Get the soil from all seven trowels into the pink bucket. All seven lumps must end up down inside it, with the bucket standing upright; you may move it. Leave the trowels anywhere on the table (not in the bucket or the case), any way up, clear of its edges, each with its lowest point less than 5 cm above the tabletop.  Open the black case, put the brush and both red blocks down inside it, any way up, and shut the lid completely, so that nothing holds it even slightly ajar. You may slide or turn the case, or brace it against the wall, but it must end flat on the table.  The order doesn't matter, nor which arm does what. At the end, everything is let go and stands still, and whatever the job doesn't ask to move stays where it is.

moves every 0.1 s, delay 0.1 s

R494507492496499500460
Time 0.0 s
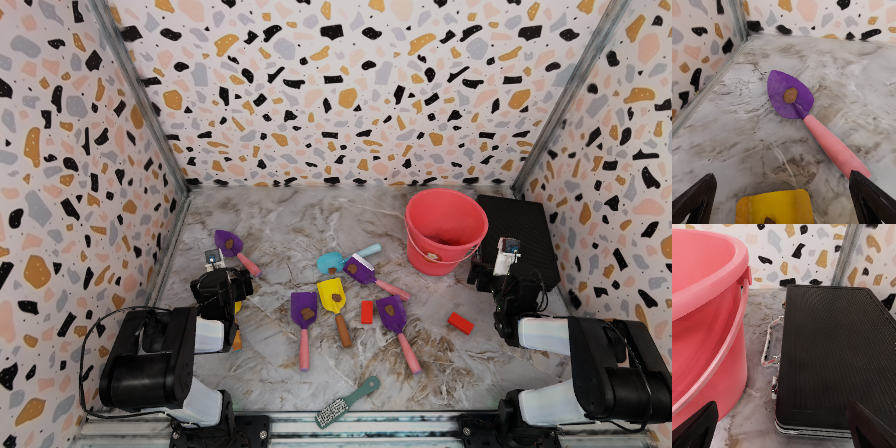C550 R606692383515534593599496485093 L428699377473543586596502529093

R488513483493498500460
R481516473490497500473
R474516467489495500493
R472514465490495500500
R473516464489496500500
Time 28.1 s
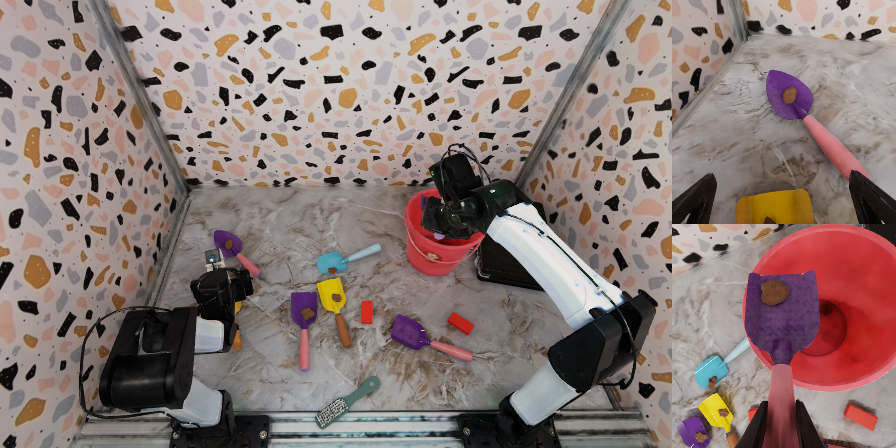C550 R561657384499585553595517474019 L428699377473543586596502529093

R511540499472499515490
R509539499471498515490
R509539497471497515490
R509538496471496515490
R510538495471496516490
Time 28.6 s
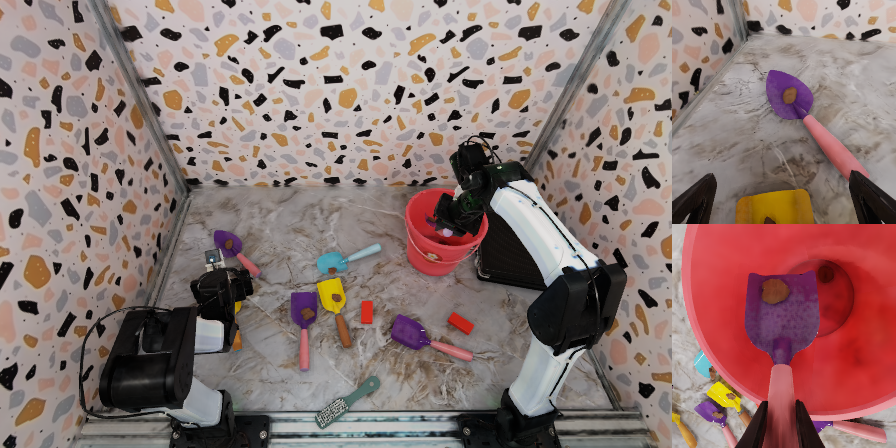C550 R568669388484595527589526463019 L428699377473543586596502529093

R510535500475496514490
R510533505479496512490
R506525502485496509490
R503519497489496506490
R500512490491496504490
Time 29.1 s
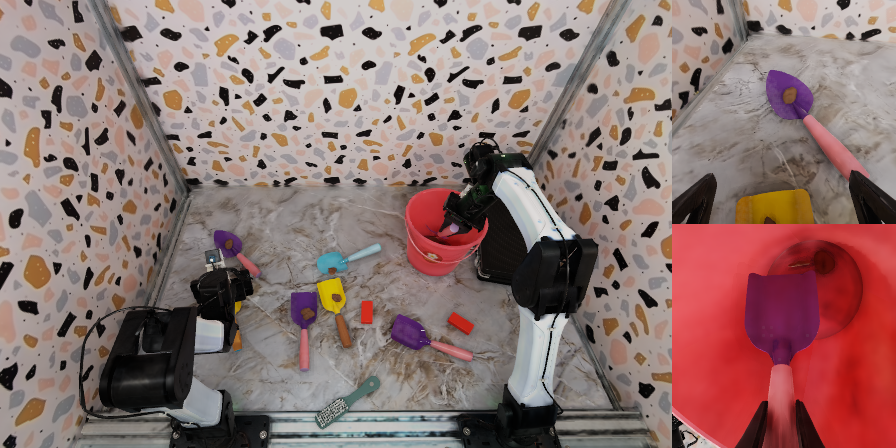C550 R573679394471595509585530457019 L428699377473543586596502529093

R499509490493497503490
R499505497500498498490
R499501502507499494490
R496492498512500489490
R493479494517501486490
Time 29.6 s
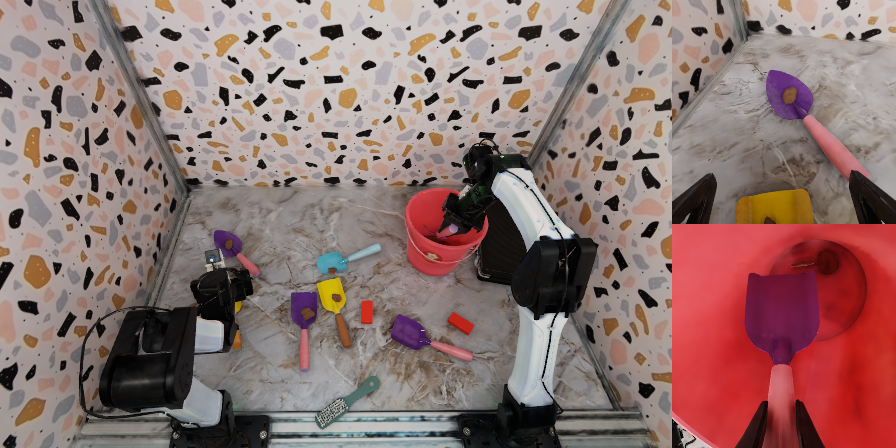C550 R572680394472595510586530459019 L428699377473543586596502529093

R492469491520502485490
R495468490521503484490
R498473491520504483490
R500478492519505482490
R500479494519505482490
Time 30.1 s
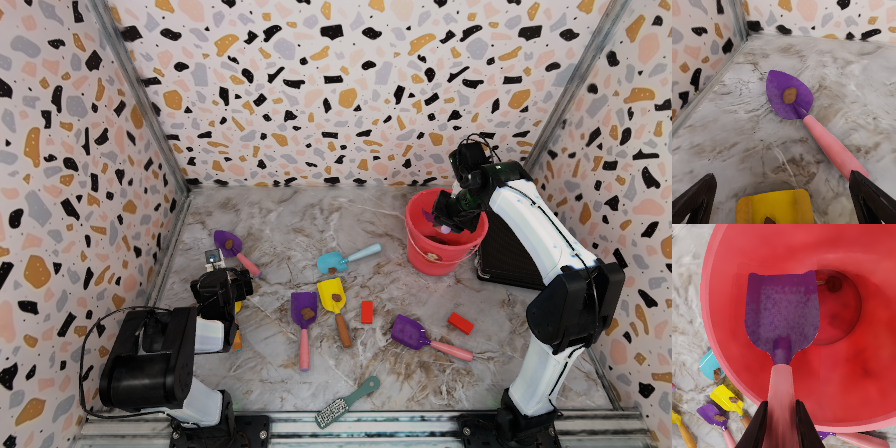C550 R566666390486592535591526468019 L428699377473543586596502529093

R501478494520505482490
R500477493520505482490
R500477492520505483490
R502484495515504486490
R506492497510504489490
